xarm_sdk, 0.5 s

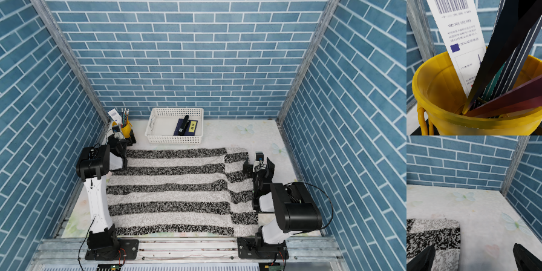R 363 -331 108, 97 -15 -17, -13 -98 14, 92. L 594 413 52, 98 17 -7, 17 -98 0, 92. Camera -125 -60 871, 65 0 -76, 0 -100 0
right.set_servo_cartesian([362.7, -331.4, 108.1, 140.0, -77.2, 32.0])
right.set_gripper_position(850)
left.set_servo_cartesian([594.4, 413.0, 51.5, 177.7, -86.2, 12.3])
left.set_gripper_position(842)

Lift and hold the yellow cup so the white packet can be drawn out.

right.set_servo_cartesian([362.8, -331.3, 108.3, 140.1, -77.2, 31.9])
left.set_servo_cartesian([595.3, 414.0, 54.7, 180.7, -87.8, 9.7])
left.set_gripper_position(845)
